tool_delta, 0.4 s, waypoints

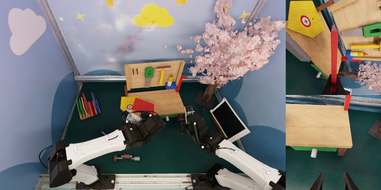R 245 723 408, -12 59 80, 99 -1 15, 36. L 23 630 393, 7 43 90, 35 -85 39, 6. Camera 897, 1 77 63, 100 -1 0

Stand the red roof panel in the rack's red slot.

R464432566498508503501 L618463468534478534494
